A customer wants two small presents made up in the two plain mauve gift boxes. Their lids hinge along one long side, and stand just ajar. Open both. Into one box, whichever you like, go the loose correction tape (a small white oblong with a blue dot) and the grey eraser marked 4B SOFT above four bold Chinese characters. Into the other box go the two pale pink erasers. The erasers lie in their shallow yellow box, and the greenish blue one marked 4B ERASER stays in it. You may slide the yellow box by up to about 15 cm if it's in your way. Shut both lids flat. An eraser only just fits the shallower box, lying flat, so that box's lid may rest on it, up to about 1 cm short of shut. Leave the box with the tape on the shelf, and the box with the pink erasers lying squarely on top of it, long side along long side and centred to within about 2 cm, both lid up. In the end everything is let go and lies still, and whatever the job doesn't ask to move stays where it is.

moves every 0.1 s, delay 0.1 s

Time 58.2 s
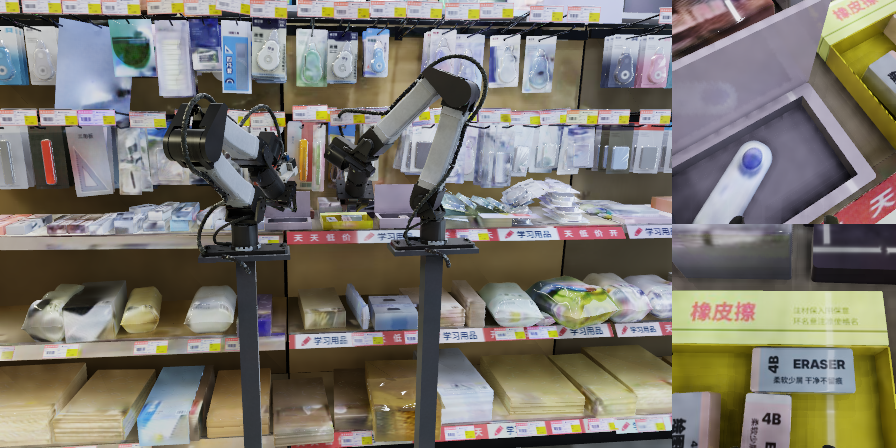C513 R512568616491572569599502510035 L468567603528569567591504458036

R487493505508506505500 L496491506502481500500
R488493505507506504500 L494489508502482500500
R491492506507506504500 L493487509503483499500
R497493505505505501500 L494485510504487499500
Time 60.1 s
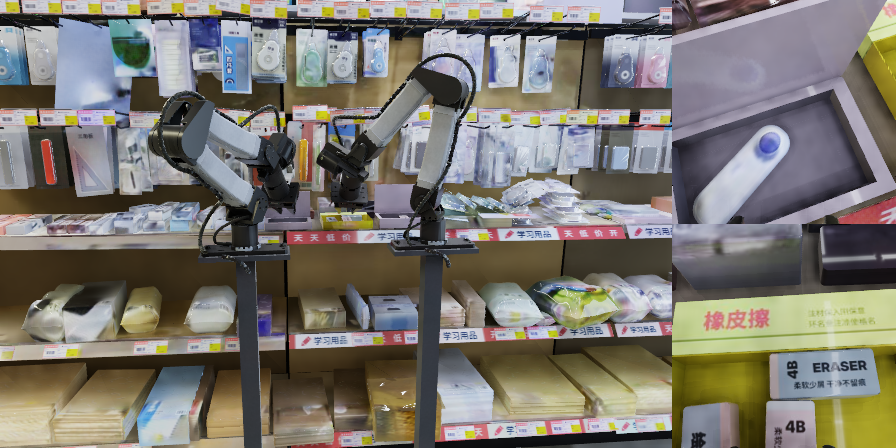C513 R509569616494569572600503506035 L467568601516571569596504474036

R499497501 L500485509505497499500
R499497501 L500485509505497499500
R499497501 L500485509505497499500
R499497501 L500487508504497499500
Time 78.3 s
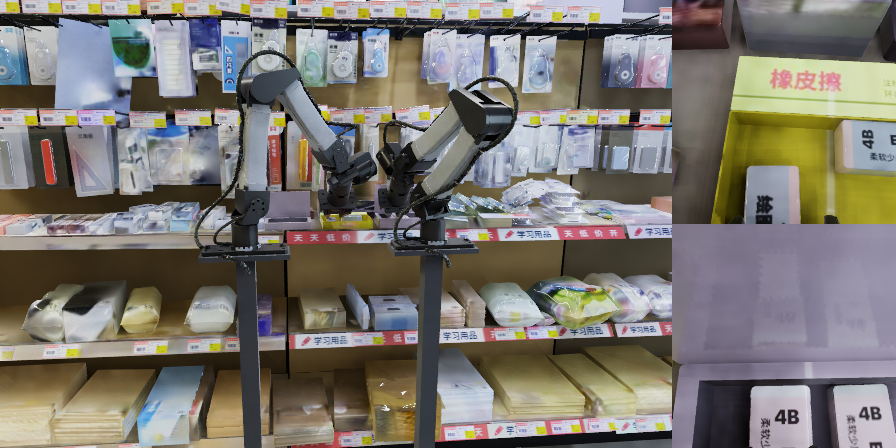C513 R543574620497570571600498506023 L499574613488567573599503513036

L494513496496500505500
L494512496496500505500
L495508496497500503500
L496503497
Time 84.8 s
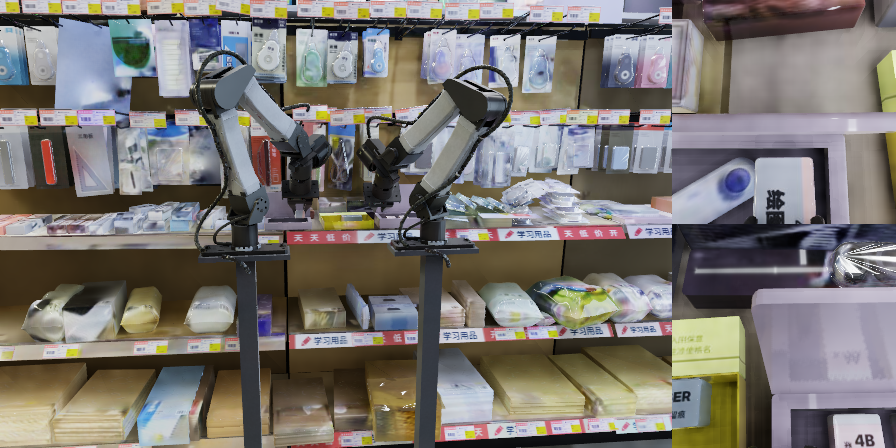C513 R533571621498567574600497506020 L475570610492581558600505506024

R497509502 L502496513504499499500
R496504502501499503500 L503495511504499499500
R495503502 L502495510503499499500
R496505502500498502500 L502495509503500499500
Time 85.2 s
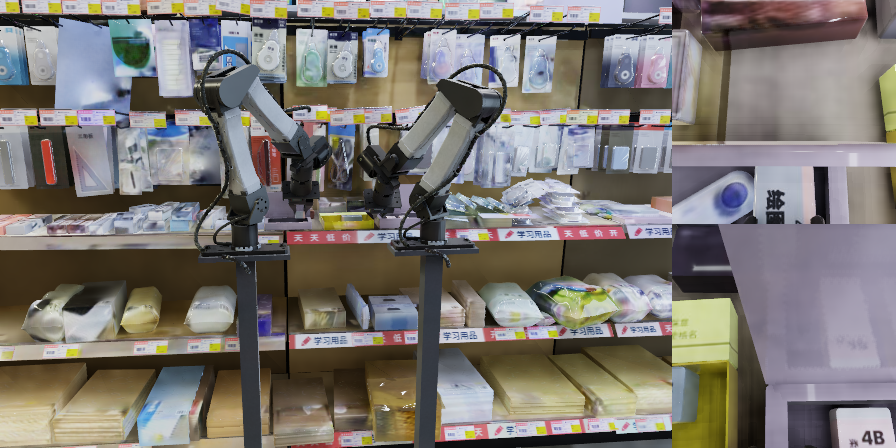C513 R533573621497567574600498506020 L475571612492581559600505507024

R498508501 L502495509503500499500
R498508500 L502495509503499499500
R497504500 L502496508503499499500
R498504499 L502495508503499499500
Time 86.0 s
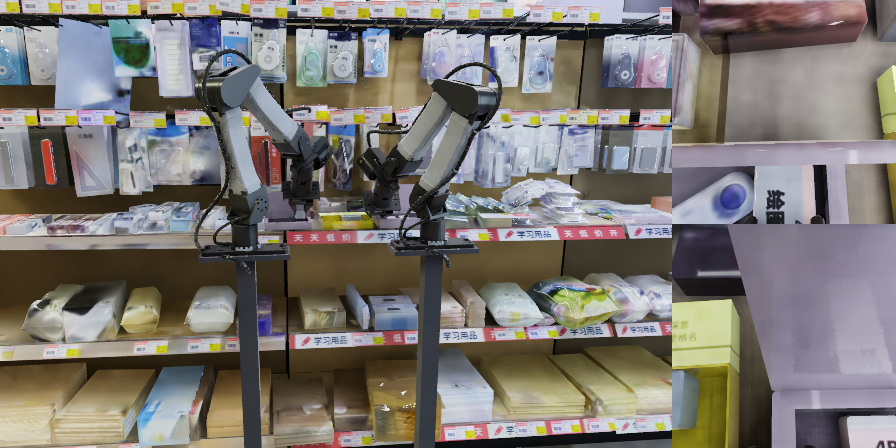C513 R532575622496566575600499506020 L475571612491580559600506507024

R499504498497498500500 L502495507503499499500
R499504498497498500500 L502495507503499499500
R499504498 L501496505
R499504498 L500497504
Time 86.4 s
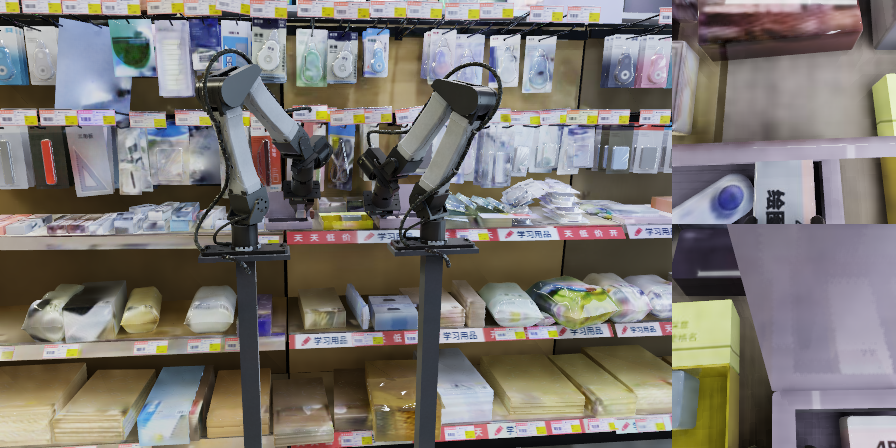C513 R532575622496566575600499506020 L476570614492579560600505507024

R499504498 L499498502
R499504498
R499503498
R499502498
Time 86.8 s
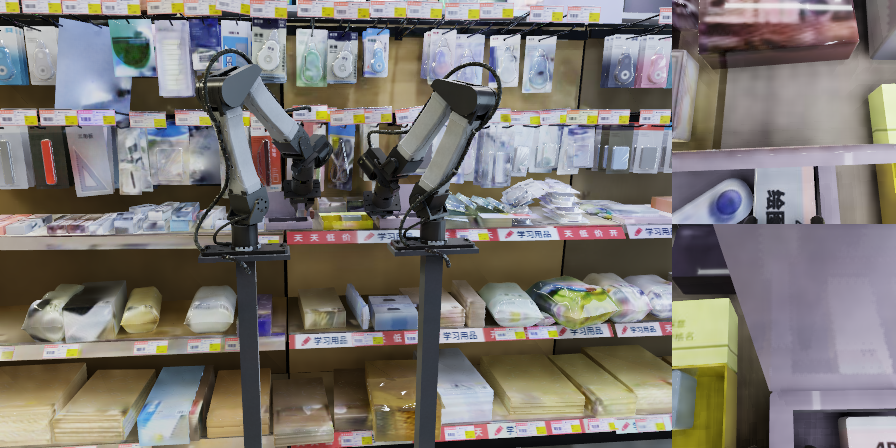C513 R533575622496566575600499506020 L476570614492579561600504508024

R499502498
R499502498
R499502498
R499502498
R499502498
R499502498
R499502498
R499502498
R499502498
R500502498 L500500496499498500500
R500502499 L500500493499495500500
R500502499 L500503492498495500500
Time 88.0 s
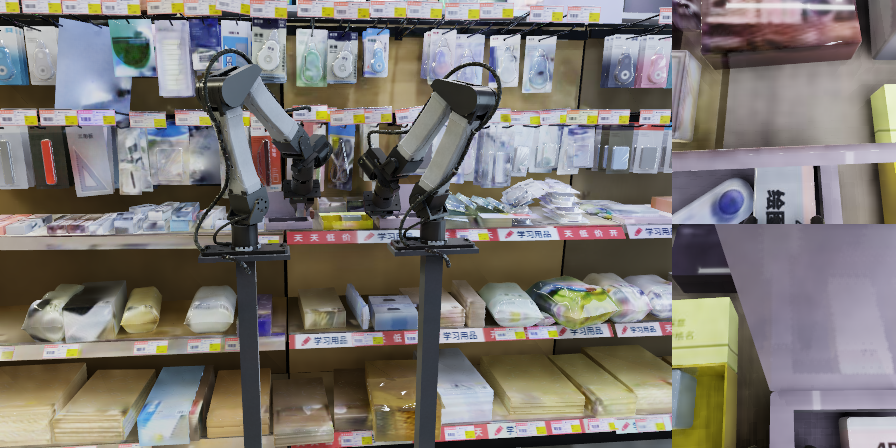C513 R533575622496567574600499507020 L475569614490579561599505509024

R500502499 L500506492498496499500
R500502499 L499510494497497499500
L499511496
L499512498
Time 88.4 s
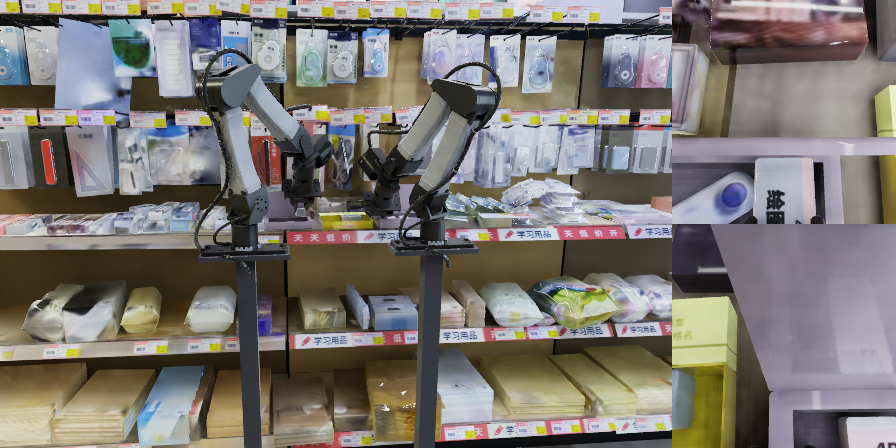C513 R533576622496567574600499507020 L475570613489579560599504512024

L500510501
L500508501
L501507500
L503506499
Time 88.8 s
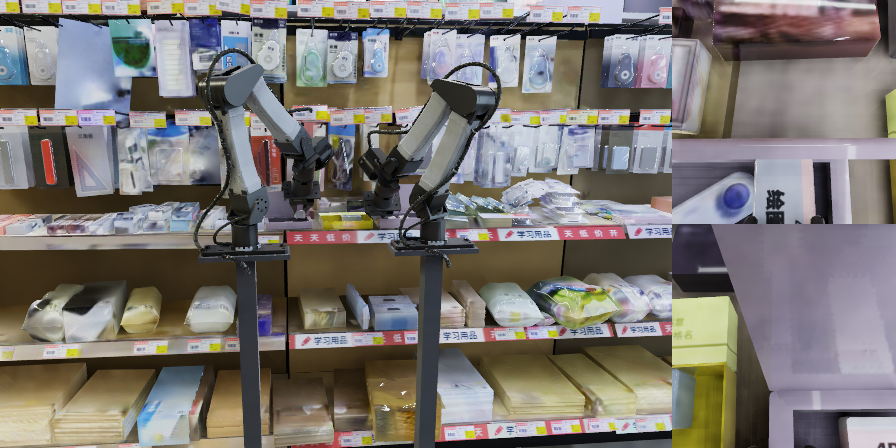C513 R533576622496567574600499507020 L475571614488579560599505513024

L503506499
L503505498
L503505498
L503505498
L503505498
L503505498
L503505498
L502505498
L502504498
L501503498
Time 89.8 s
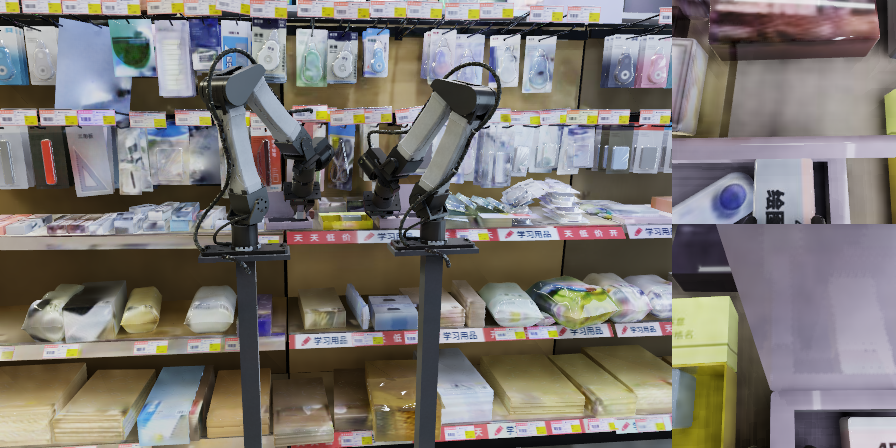C513 R533576622496567574600499507020 L475571614488580559599505513024

L501503498
L500503498
L500503498
L500503497499501500505
L500503498
L500503497
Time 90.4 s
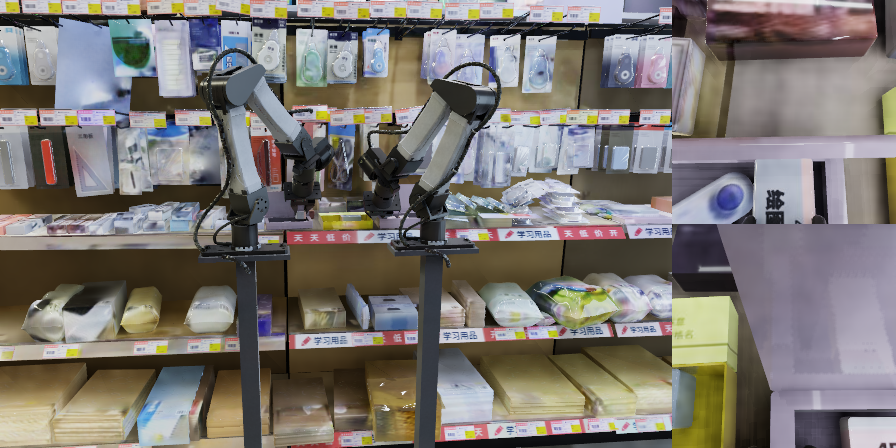C513 R533576622495567574600499507020 L475571614489580559599504513025

L500503497
L500503497
L500505499501500500500
L499507500502499500500
L499509500505499501500
L498509499507499502500
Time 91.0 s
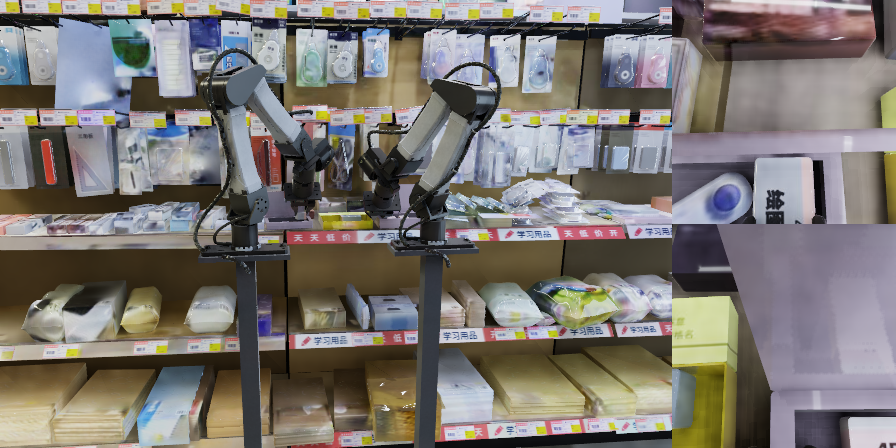C513 R533576622495567574600499507020 L476573614489579560599503513025

L497508498510499503500
L496506499511498503500
L496503499510498503500
L496501498508497502500
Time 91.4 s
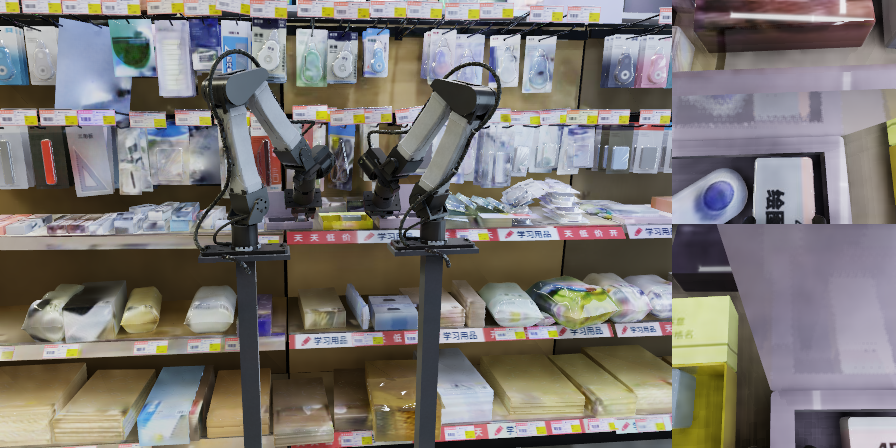C513 R533576622495567574600499507020 L476576613489574566599504512025

L496499497506497501500
L497500496504498501500
L496500496503498501500
L496500497
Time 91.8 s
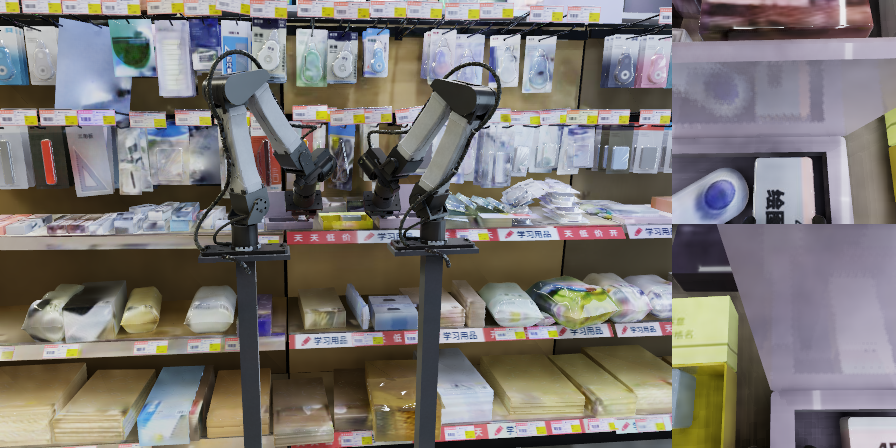C513 R533576622495567574600499507020 L476576613488571569599504513025

L496500497
L496501497
L496500497
L496501497
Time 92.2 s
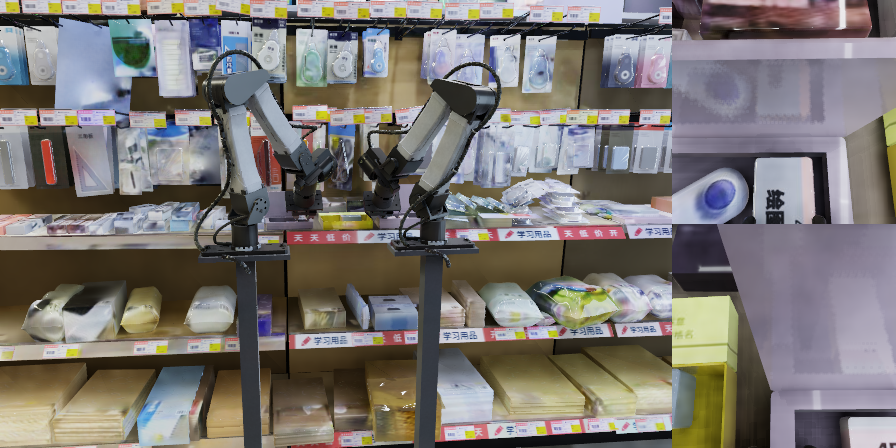C513 R533576622495567574600499507020 L476575613488570570599504514025

L496501497
L495501497
L495501497
L495501497
L495501497
L495501497
L496500497
L497499498
L498498499
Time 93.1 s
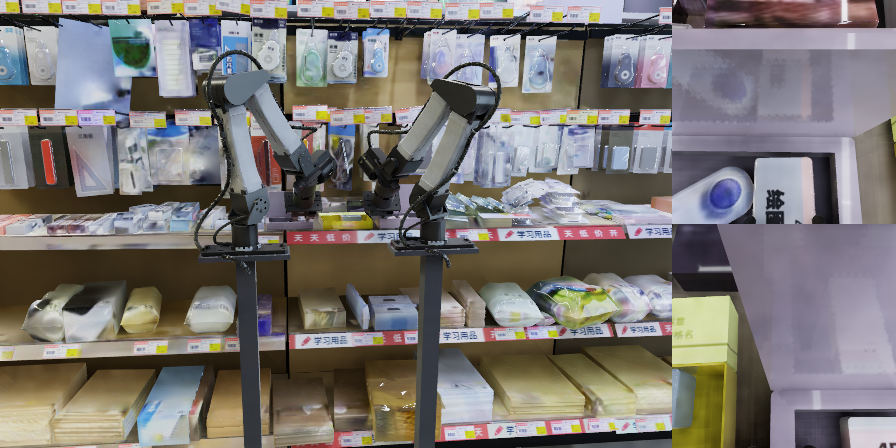C513 R533576622495567574600499507020 L476576612487570570599505514025

L498499500
L498499499
L498499499
L498499499
L498499499
L498499500
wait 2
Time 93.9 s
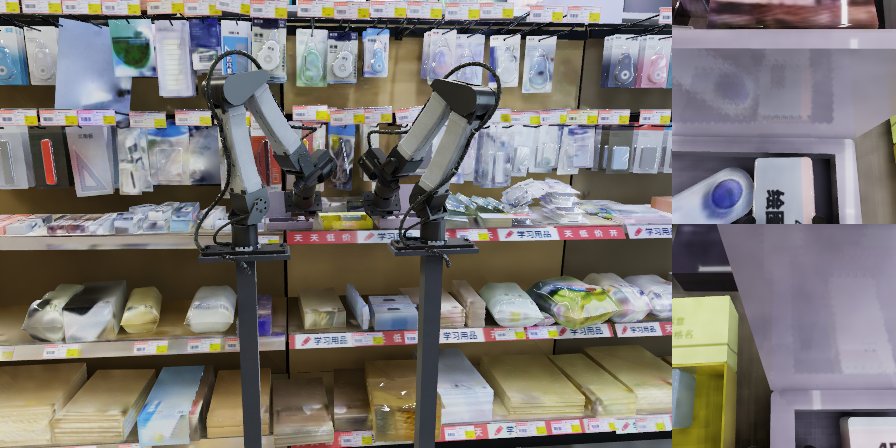C513 R533576622495567574600499507020 L476576612487570570599504514025

hold
L499500499499500501514
L499500499499500501506
hold
hold
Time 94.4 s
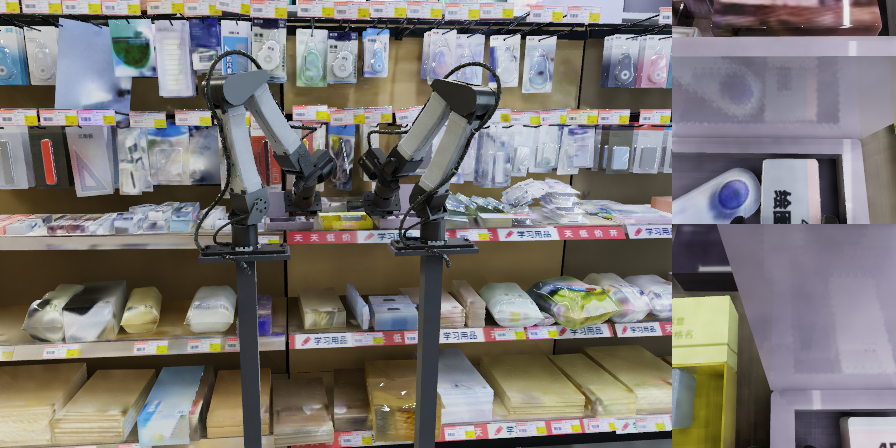C513 R533576622495567574600499507020 L475576612486570570599505514031

hold
hold
hold
L500485499
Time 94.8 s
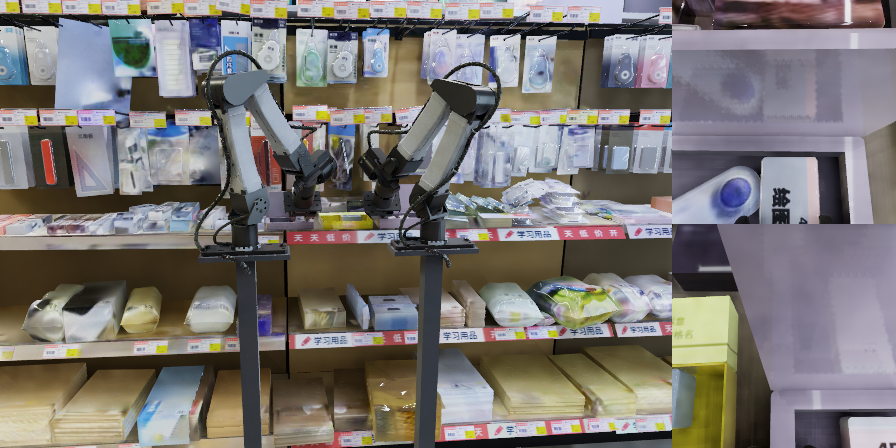C513 R533576622495567574600499507020 L475576612486570570599506514031

L500471498
L501468498501506503500
L503474499502511508500
L501489496500516515500
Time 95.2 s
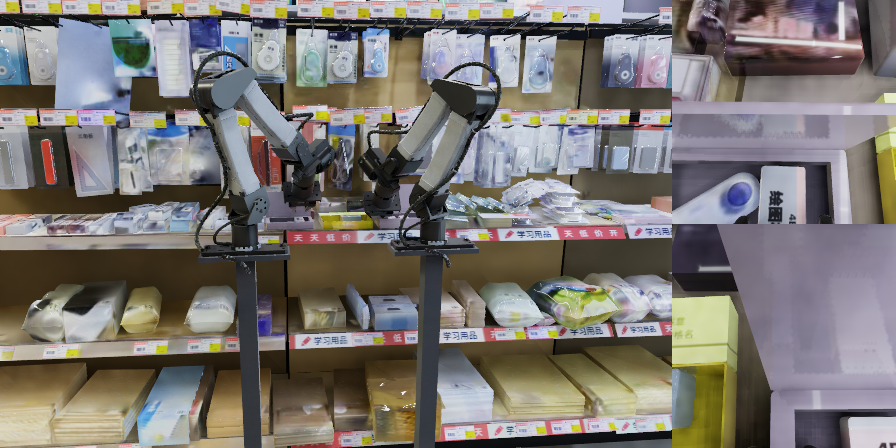C513 R533576622495567574600499507020 L475567612489568572599504512031

L501495497500519518500
L502495498502520519514
L502495498503520519514
L503495499504520519521
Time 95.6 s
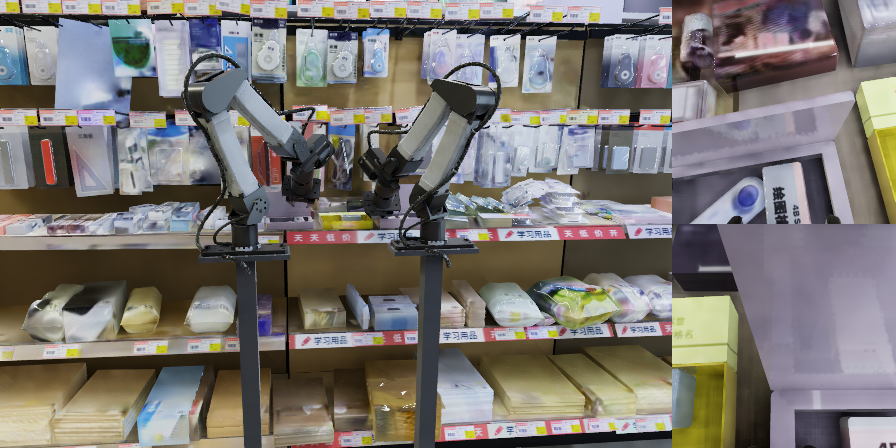C513 R533576622495567574600499507020 L476565611491567574598520494044

L504492500505520518513
L505491501505520517518
L506491501505521517512
L506493502505521517515
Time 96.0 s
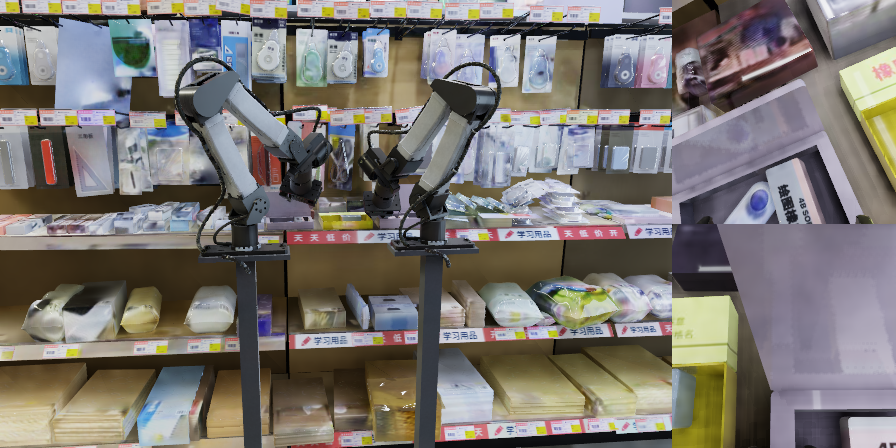C513 R533576622495567574600499507020 L476563610494563577592534479065

L506495501504521517509
L508495501504522516512
L510495500504522515507
L512495499503523515500
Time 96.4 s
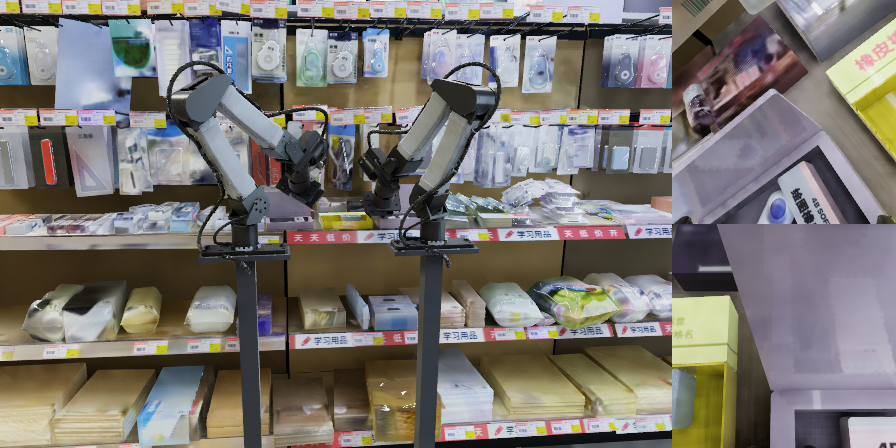C513 R533576622495567574600499507020 L477560610499560580577551463083

L513495499503523515500
L515494499503523515500
L516494498503523515500
L514496499502518510500
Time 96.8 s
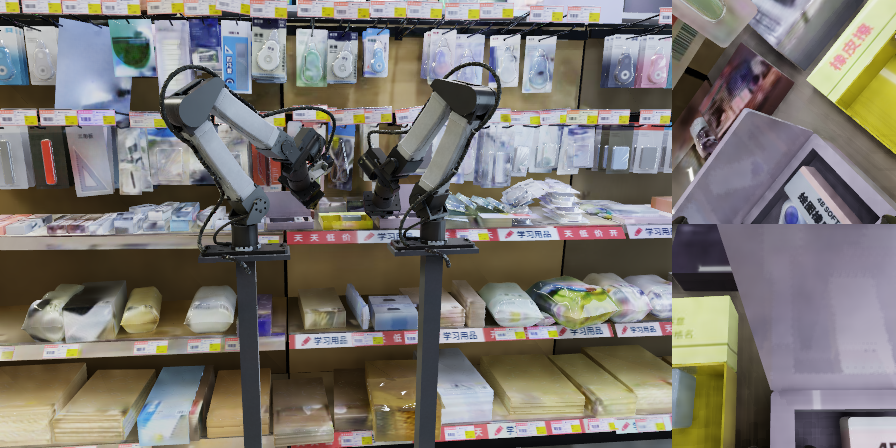C513 R533576622495567574600499507020 L479558610505558581560563450083

L511497499501512505500
L509499500501508501500
L508499500501505499500
L507499501501504499500
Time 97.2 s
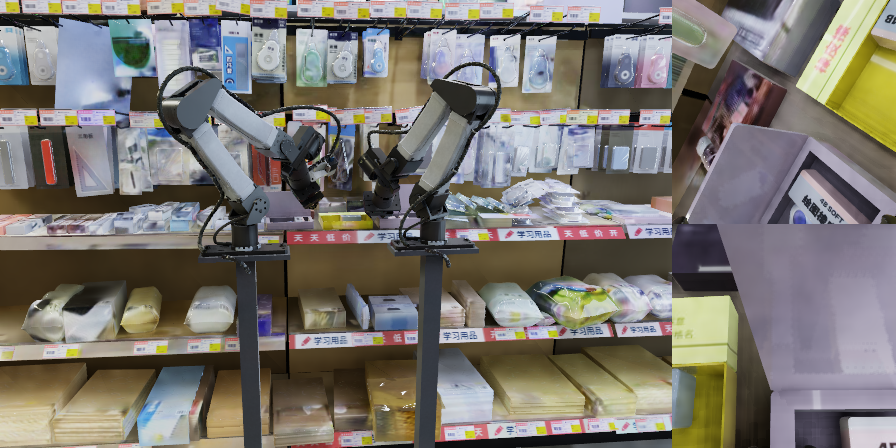C513 R533576622495567574600499507020 L480558609508558581552567447083

L507500501500503498500
L507499501500503498500
L507499501500503498500
L507499501500503498500
L507500501500503498500
L507499501500503498500
L507499501500503498500
L507499501500503498500
L507499501500503498500
L505499512500502498500
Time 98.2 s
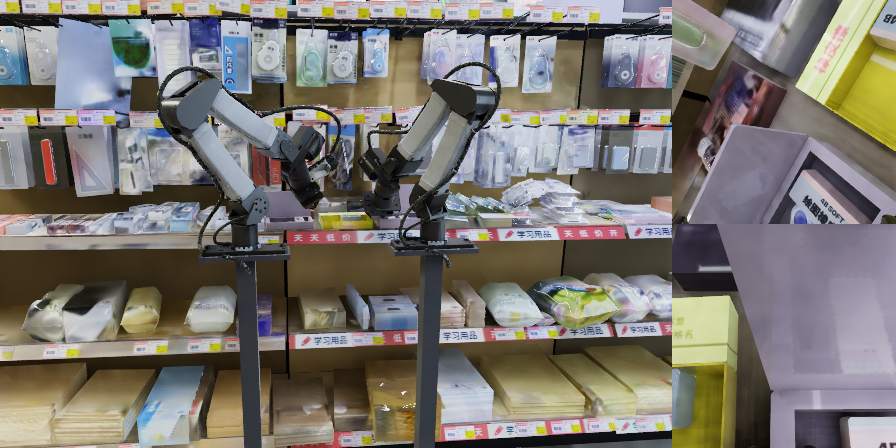C513 R533576622495567574600499507020 L480558609508559581551567446083

L503499524
L501502532
L504501534503501496500
L509499531505503495500
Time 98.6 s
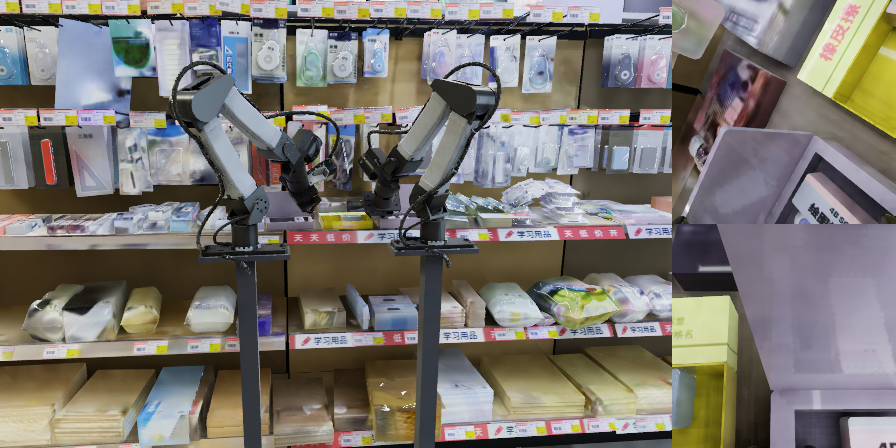C513 R533576622495567574600499507020 L477562614505562578550566444083

L510500529506503495500
L511498518504502494500
L511496507502501493500
L512493494499499492500
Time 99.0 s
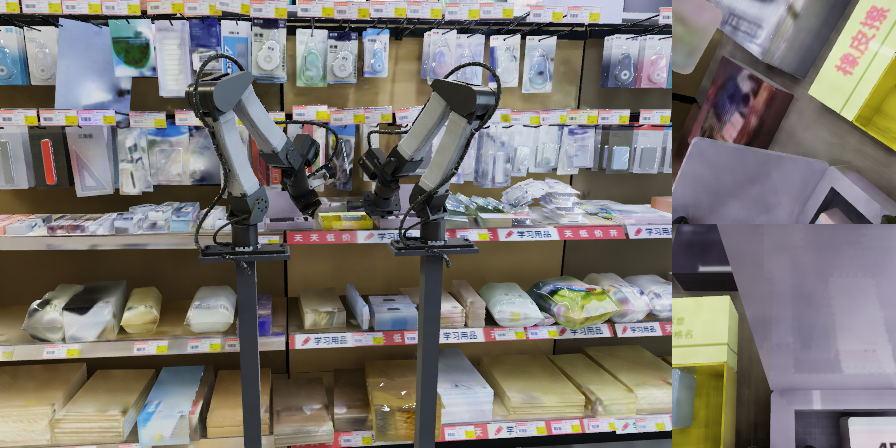C513 R533576622495567574600499507020 L478565620506562578551565444083

L511493485497497491500
L512493481495492487500
L510494481494487483500
L507496485493482481500
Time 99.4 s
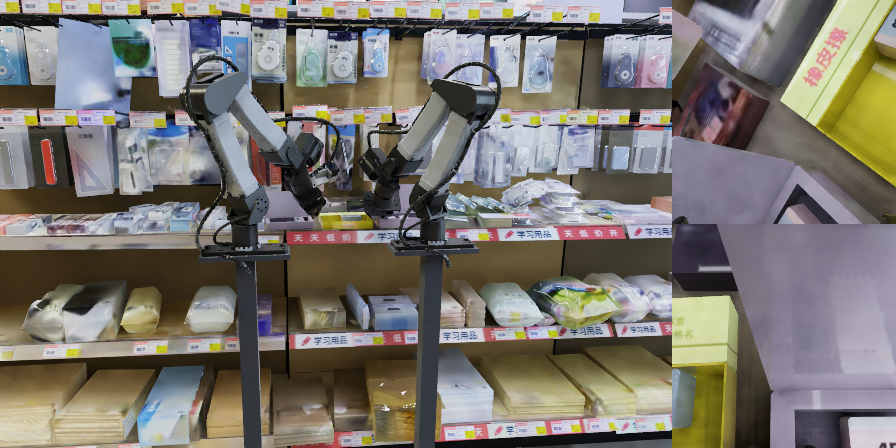C513 R533576622495567574600499507020 L482564614512564576558557442083

L504499486493480481500
L502499489494479480500
L502499491495478480500
L502500494495478480500
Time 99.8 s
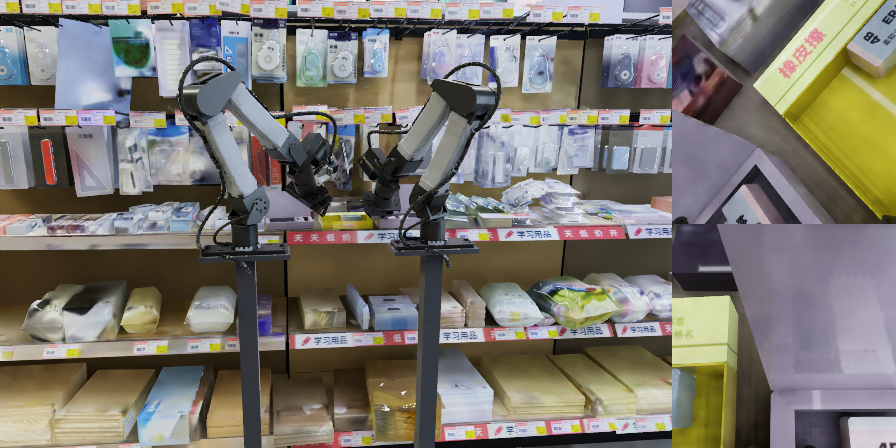C513 R533576622495567574600499507020 L484566609511569572575542449083

L503500496496478480500
L503502498496478480500
L502505498495478480500
L502505500496478480500
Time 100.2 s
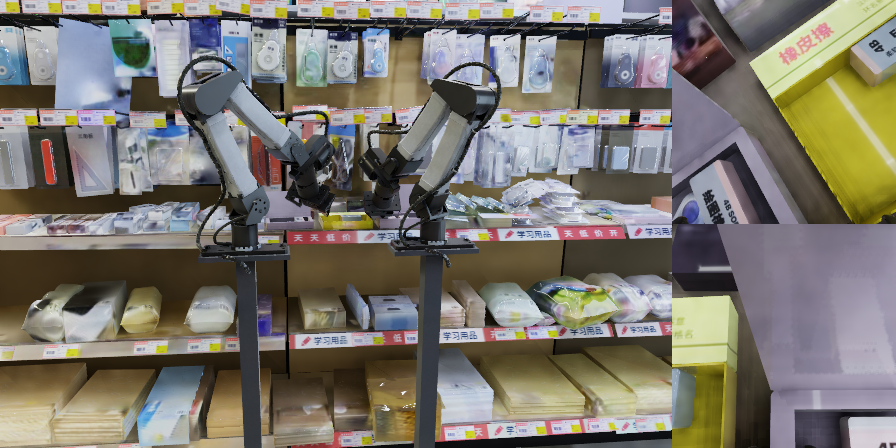C513 R533576622495567574600499507020 L485568607511571570589524462083

L502505502496478481500
L502507503497479481500
L501508504498479480500
L502503505500484485500
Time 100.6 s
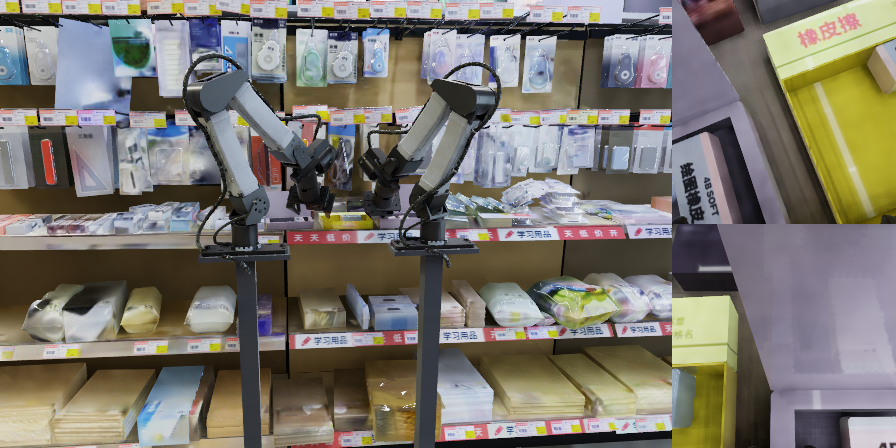C513 R533576622495567574600499507020 L486571606509573568598507479083

L501502504501490490500
L499490501501494495500
L498478499501496497500
L485472496500497499500
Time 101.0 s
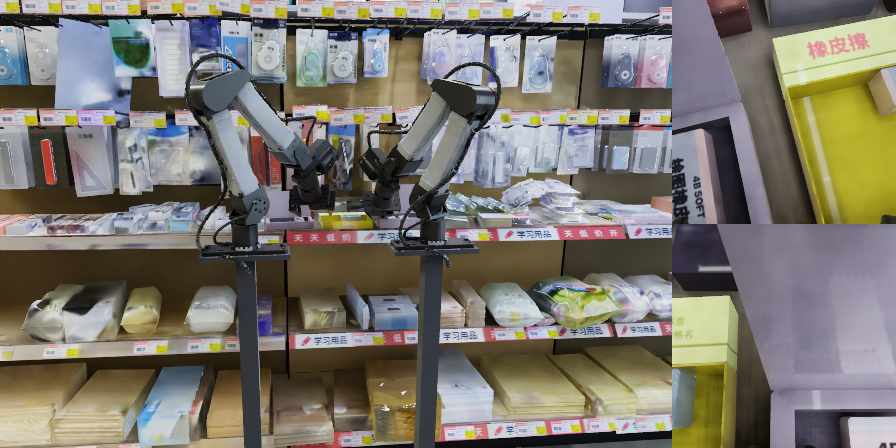C513 R533576622495567574600499507020 L486571607510572569599499486083

L474468496501497499500
L475481495
L467492495497499503500
L463499495495501505500
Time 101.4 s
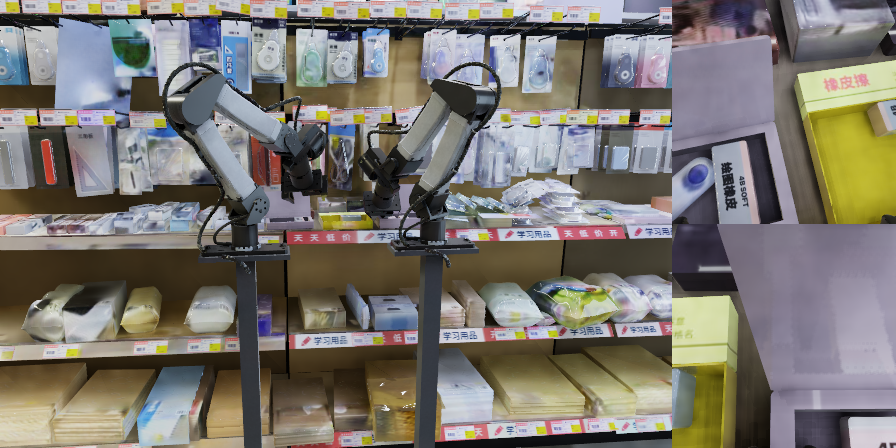C513 R533576622495567574600499507020 L480561606511569572599495490083

L456497496496501504500
R500500500500500500491 L456499492496501504500
R500500500500500500491 L458505487494502505500
R500500499500500500488 L461508485493502505500
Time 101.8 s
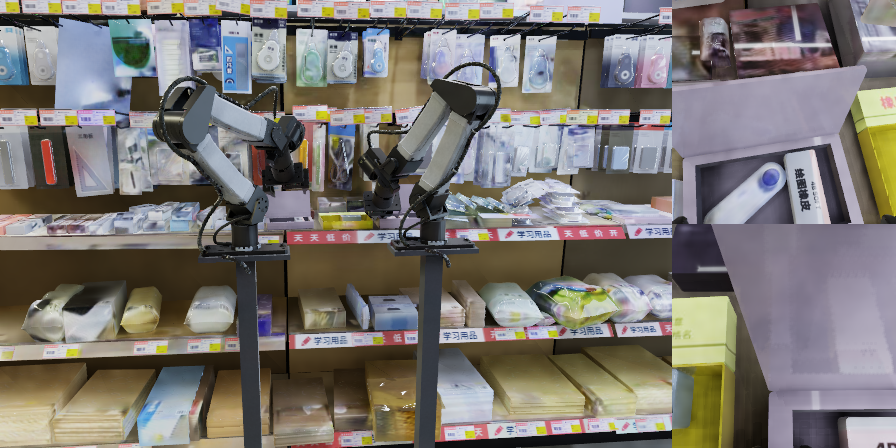C513 R533576622496567574600498507012 L465556607506568573600495497083

R499500499500500500490 L462508482493501505500
R500500500500500500492 L463509481493500505500
R500500500500500500495 L469509481494501504500
R500499500501500500495 L469509481494500503500
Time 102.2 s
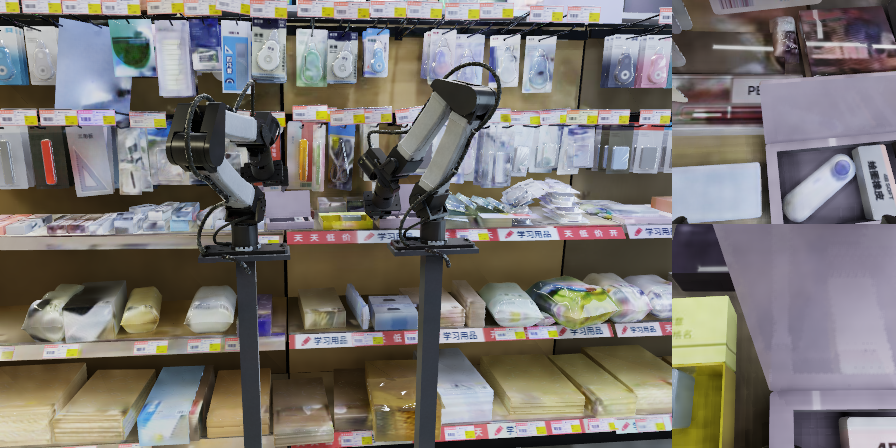C513 R533576622496567574600499507009 L452554604499568573600497504083

L469509480493500503500
L479508484494501502500
L482506485496502501500
L481502487497503501500
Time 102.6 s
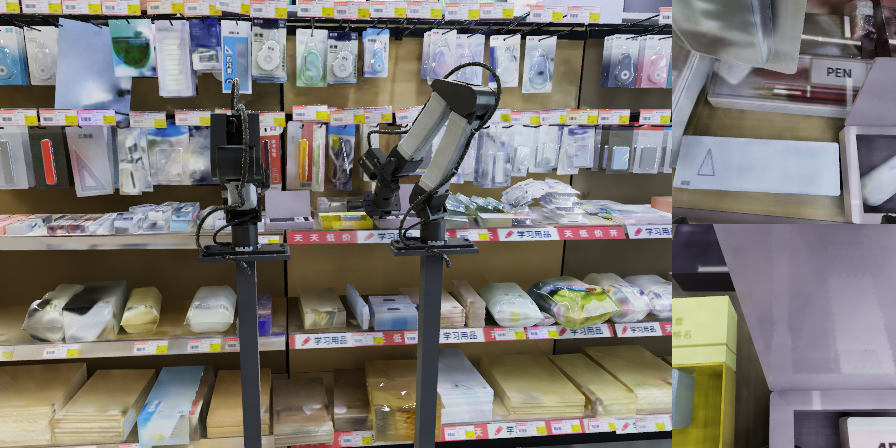C513 R533576622496567574600499507008 L439556598491572569599501512083

L470499487498499501500
L469497489499500501500
R500497499 L470494491500503501500
R500493500 L469491494501505501500
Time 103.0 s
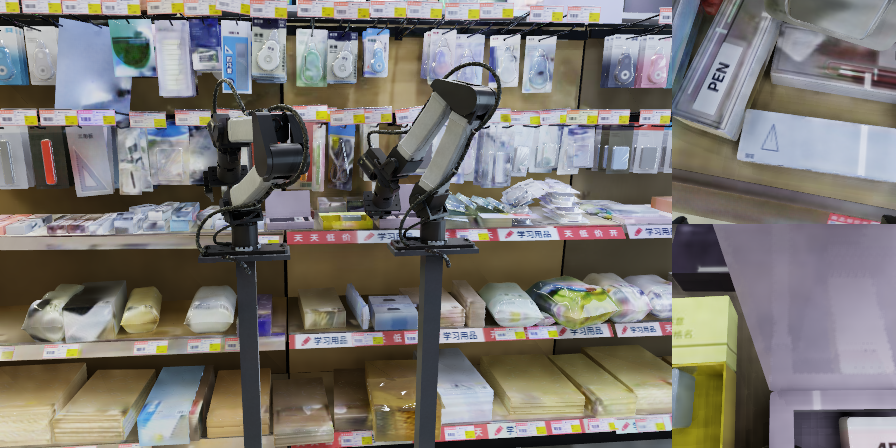C513 R533576622496567574600499507008 L427557592482575564597502524083

R501492500 L479489498502507502500
R501487502 L479489499503508502500
R501483504 L476488497504508503500
R500480505 L469489493504505503500
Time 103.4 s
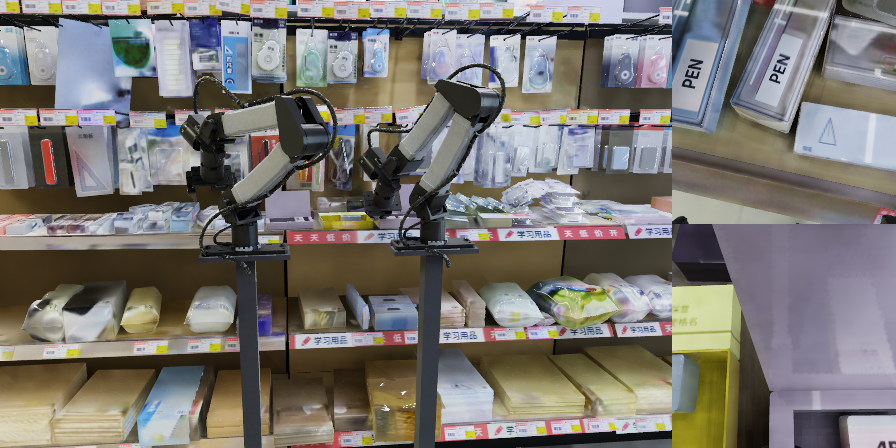C513 R533575620495569573600499508008 L417557589481576562596503527083

R499477507502502500492 L469489491504505503500
R497474510504502501492 L473489492505507503500
R496472512506503501492 L476488493506507504500
R495470515507503502492 L481489496505507503500
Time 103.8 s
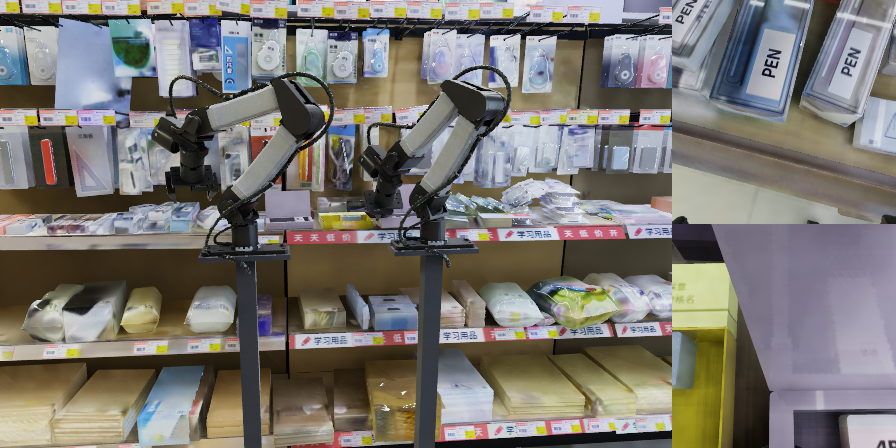C513 R533575618496573569599497510008 L406557583479577561595503530083

R494469516509503503492 L488491499505507503500
R494468518510503504492 L491490500505506503500
R493466519511503505492 L492491499505505502500
R492465521511504505492 L492492499505504501500
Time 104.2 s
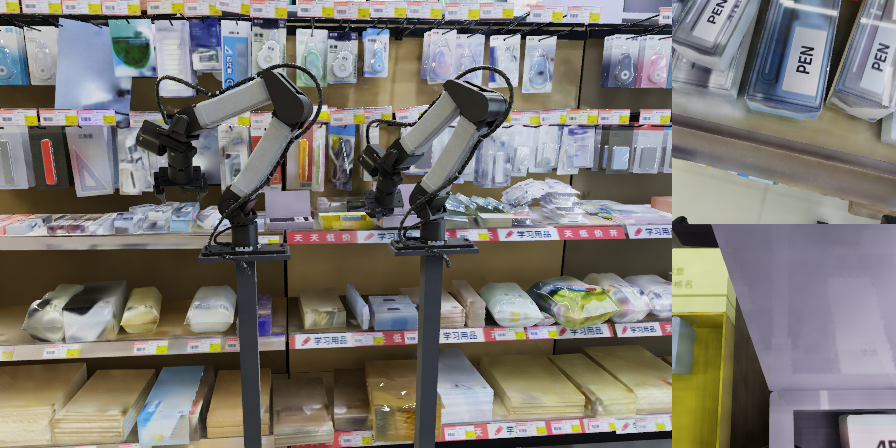C513 R534575616497575566599495510008 L400556580479576562596504528083

R491464522512504505492 L493492500505504500500
R490463523512504506492 L494492500504503500500
R489462524513504506492 L495492500504503500500
R489461524514504506492 L495492500504503500500
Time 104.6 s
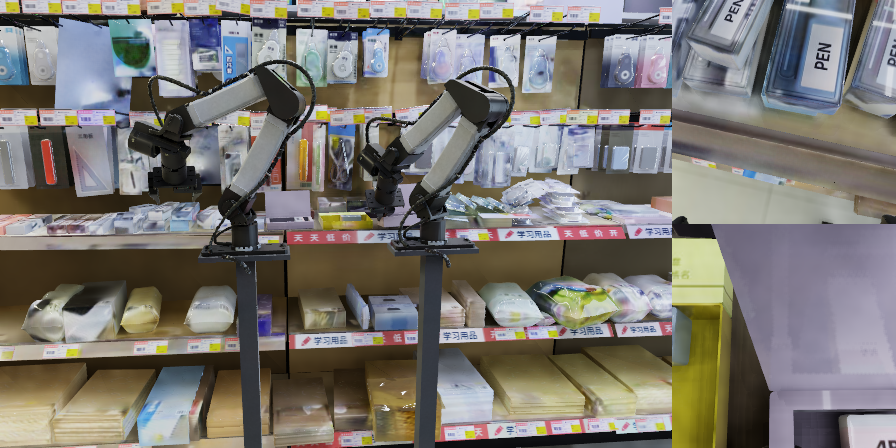C513 R534575615498576565599494511008 L397556578479576562596504527083

R488461525514504507492 L497493501505502499500
R489462526514504507492 L499493502505502499500
R489461527515504507492 L501493504505502499500
R489462527515504507492 L501493505504502499500
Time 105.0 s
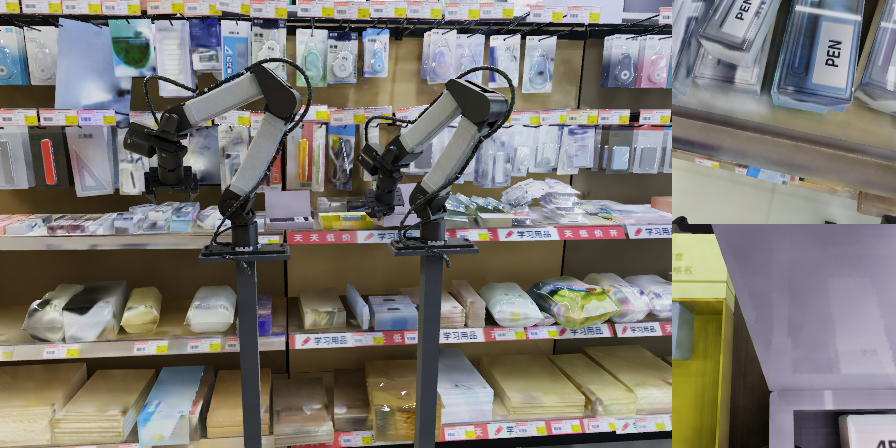C513 R534575615498577564599494511008 L396556577479575562596504527083

R489462527515504507492 L501493505504502499500
R489462527515504507492 L501494504504502499500
R489462527515504507492 L501494504504502499500
R489462527515504507492 L502494505504502499500
R491465525514504507492 L502494505504502499500
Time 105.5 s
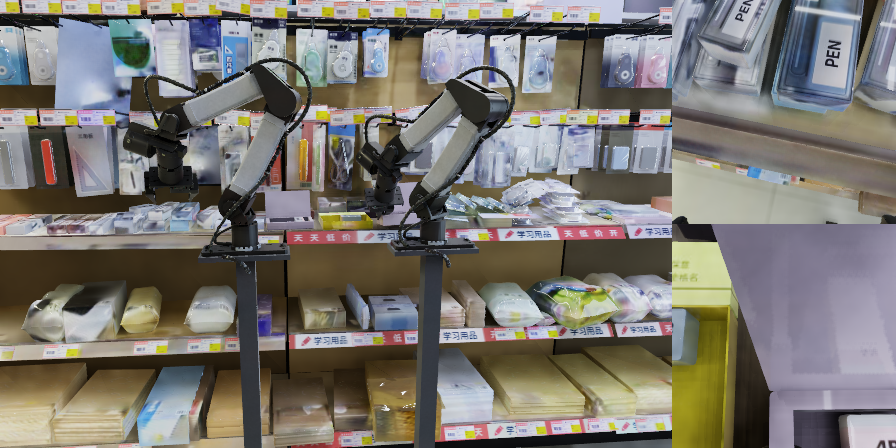C513 R533572616496575566599496511009 L396556577479575563596505526083

R495474519512504505492 L502494504504501499500
R499485512508503502492 L502494504504501499500
R501492508505502500492 L501494505504502499500
R501493507505502500492 L502494505504502499500
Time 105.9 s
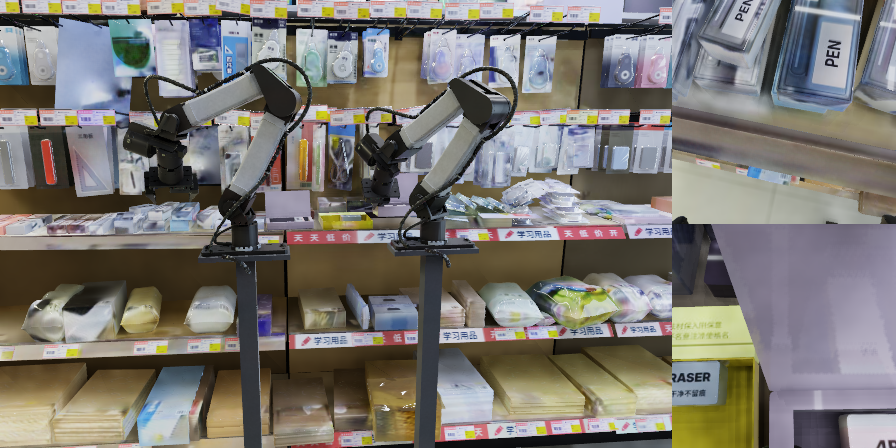C513 R531567619494570571600499509009 L396556577479575563596505526083

R501493507504502500492 L501494504504501499500
R501493507504502501492 L501494504504501499500
R500493507504502501492 L501494505504501499500
R500493507504502501492 L502494505504502499500
R500493507504502501492 L501494505504502499500
R500493507504502501492 L501494504504501499500
R500493507504502501492 L501494504504501499500
R500493507504502501492 L502494505504501499500
R500493506504501501492 L501494505504501499500
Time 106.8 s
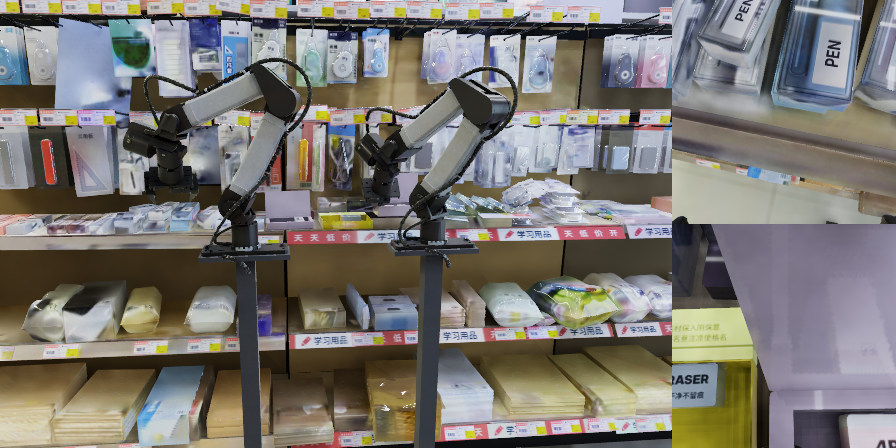C513 R531567620495570571600499509009 L396556577479575563596505526083

R500494505503501500492 L502494504504501499500
R499496504 L501494504504501499500
R499497502 L501494505504501499500
R499498502 L502494505504502499500
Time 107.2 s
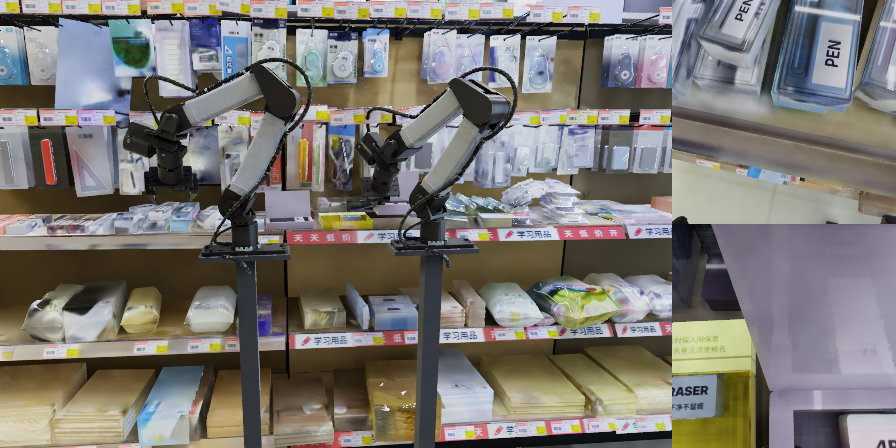C513 R531565621495568573600499507009 L396556577479575563596505526083

L502494504504501499500
L501494504504501499500
L502494505504501499500
L512493511506507501500
L522493517508513502500
L534493523510517503500
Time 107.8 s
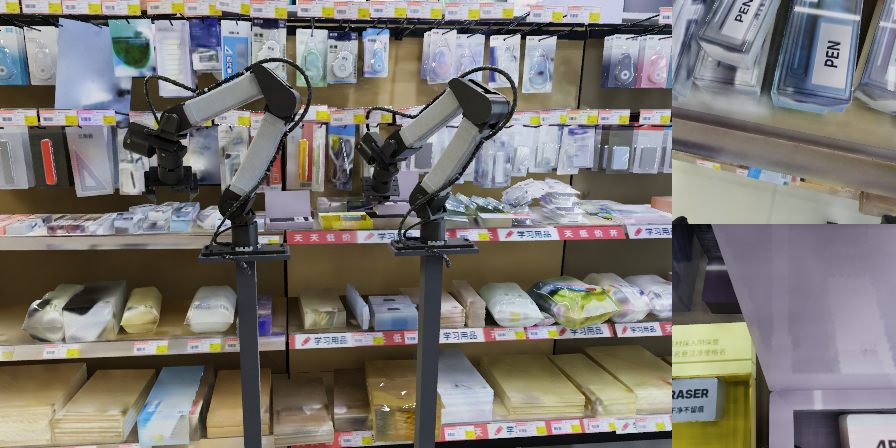C513 R531565621496568573600499507009 L397555578479574564597507523083

L545496527510519502500
L550497528509518501500
L550496526510518502500
L549497525510518501500
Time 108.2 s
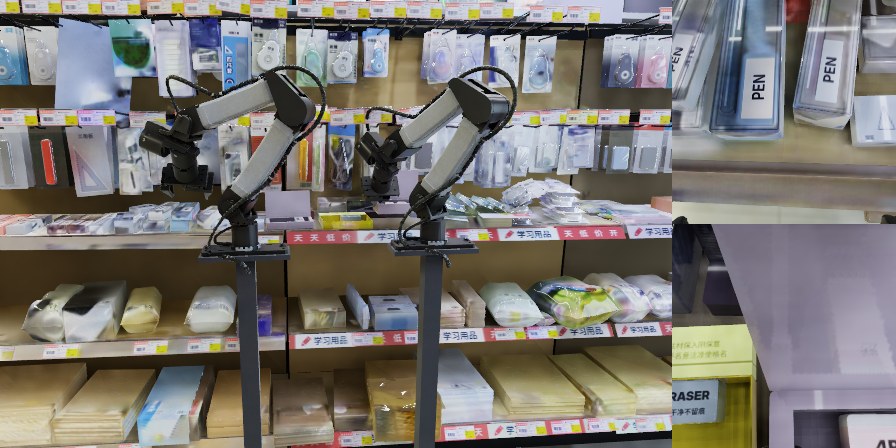C513 R531565621496568573600498507009 L409554586487569571599514504083

L542499520509515499500
L543499519510515499500
L543498519511516499500
L534497515510513499500
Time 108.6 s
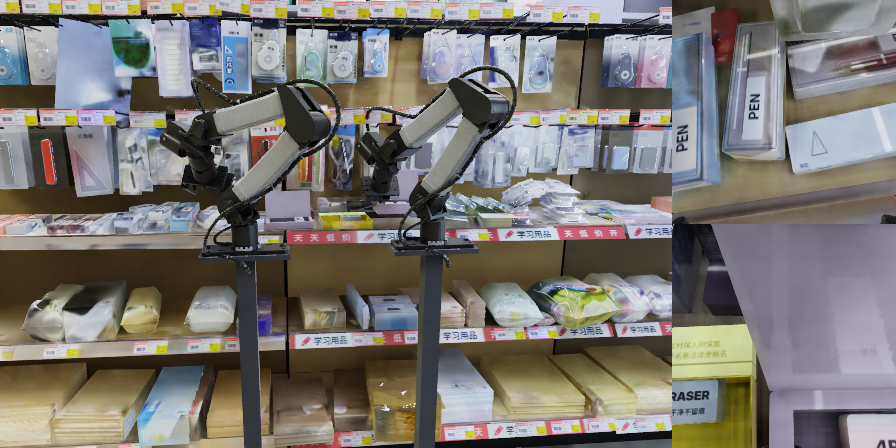C513 R531565621496568573600498507009 L420554591496565576598518490083

L535496516510514500500
L537496517510516501500
L531497514509513500500
L531496513509513500500
